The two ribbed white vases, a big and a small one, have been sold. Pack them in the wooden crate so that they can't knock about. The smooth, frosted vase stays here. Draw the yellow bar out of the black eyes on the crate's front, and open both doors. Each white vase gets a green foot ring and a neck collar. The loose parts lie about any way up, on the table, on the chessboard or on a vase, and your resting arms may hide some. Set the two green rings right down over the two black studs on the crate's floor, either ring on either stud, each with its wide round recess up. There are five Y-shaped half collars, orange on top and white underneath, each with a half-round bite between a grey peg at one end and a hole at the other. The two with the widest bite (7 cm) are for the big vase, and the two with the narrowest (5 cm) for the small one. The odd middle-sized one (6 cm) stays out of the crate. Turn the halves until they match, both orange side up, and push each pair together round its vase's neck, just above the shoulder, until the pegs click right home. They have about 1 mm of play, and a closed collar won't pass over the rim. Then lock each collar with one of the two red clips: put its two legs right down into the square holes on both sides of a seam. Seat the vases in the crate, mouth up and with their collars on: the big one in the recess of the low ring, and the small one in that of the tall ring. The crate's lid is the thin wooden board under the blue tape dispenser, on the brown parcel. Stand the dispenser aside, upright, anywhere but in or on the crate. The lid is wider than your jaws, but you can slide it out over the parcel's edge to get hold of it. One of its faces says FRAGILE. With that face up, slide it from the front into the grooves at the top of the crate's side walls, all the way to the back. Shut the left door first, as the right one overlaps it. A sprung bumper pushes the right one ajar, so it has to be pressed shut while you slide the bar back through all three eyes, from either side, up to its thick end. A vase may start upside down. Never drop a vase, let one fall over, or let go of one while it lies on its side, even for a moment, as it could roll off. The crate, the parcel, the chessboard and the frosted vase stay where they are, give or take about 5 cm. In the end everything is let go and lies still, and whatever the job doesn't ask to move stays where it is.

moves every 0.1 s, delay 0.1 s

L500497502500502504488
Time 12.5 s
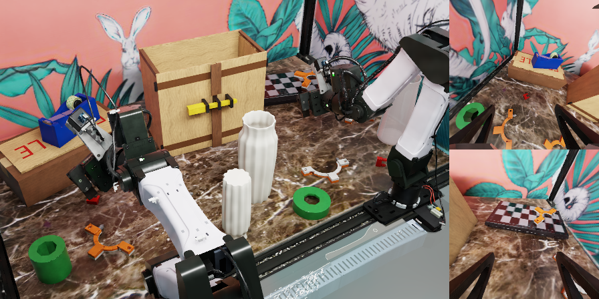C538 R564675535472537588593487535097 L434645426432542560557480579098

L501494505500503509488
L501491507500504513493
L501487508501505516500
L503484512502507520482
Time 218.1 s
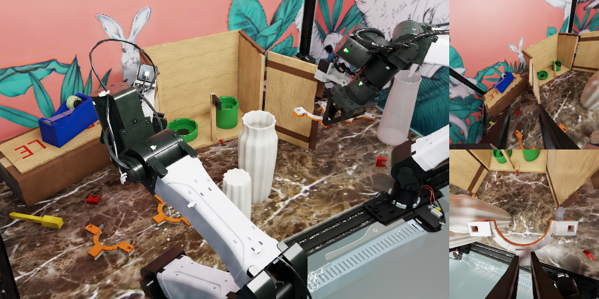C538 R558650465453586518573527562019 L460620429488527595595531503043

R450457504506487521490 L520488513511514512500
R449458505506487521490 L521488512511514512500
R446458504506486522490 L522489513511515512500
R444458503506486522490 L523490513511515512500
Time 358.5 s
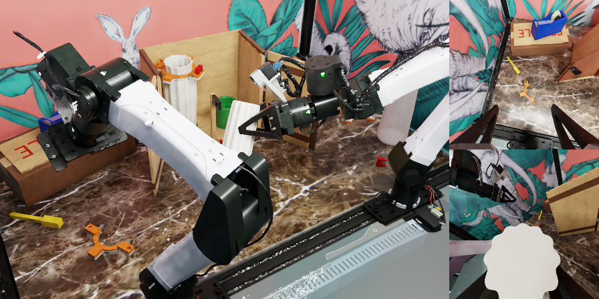C538 R507634438404517479490551586057 L434630413460579546576500565086

R498475509482499508490 L509495506513505500500
R497477509484499507490 L511495509515507500500
R496477510485499507490 L512495510516505499500
R496475512486500508490 L512494511516504498500
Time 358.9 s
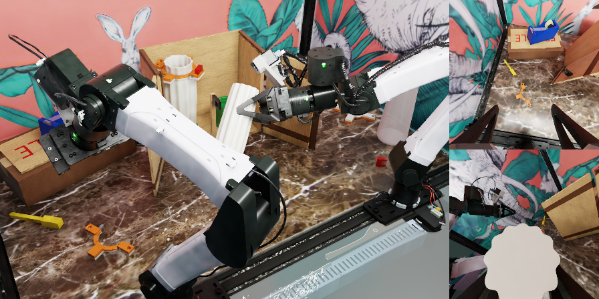C538 R506629444402508480489565575057 L437628413462573556577492563086

R496471512486500509490 L512495511516503496500
R496468512486501510490 L512494510516501495500
R495465517483502511490 L519491515520503494500
R495464523479503512490 L526487520523505494500
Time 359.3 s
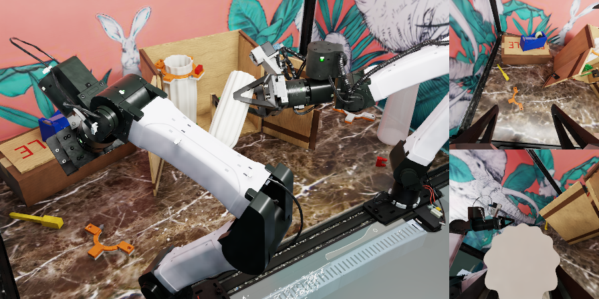C538 R505624449402501483489573568057 L440626414463566566578483561086

R495467523480504511490 L526486520522505494500
R496470519482504511490 L522486519520504495500
R497473515484504510490 L518486517518504495500
R497474517485505510490 L515488515516503496500
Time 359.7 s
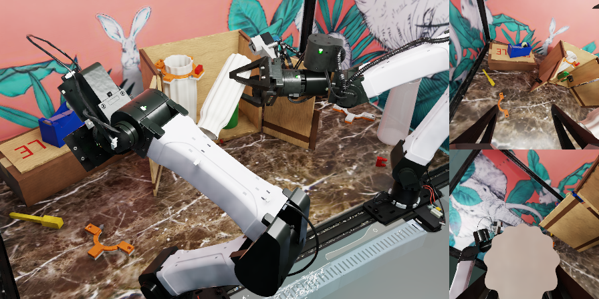C538 R502618457401491489487584553057 L449622419469552580579467552086

R496472521482506511490 L517484516519501496500
R495470524479507512490 L520481517523500496500
R496472519480506512490 L518480514523499496500
R497474513482505511490 L510480510521497496500
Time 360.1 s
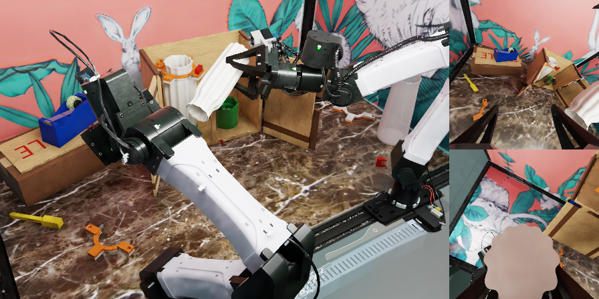C538 R500613463401483499484591539057 L458618423476538589580456540086

R498477508485503510490 L504480509519496496500
R498478506486503510490 L504483508517496496500
R498480505486503509490 L507483507517498496500
R497482504486503509490 L507483506518498496500
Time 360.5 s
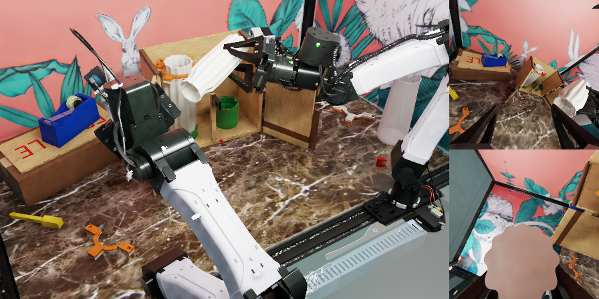C538 R499610466403478505481594528057 L461614425479526594579448532086

R497482502486503509490 L506483505518498496500
R497483502486503509490 L507483505518498496500
R498484501486503509490 L507481503518498496500
R498484500487503509490 L505480502519497496500
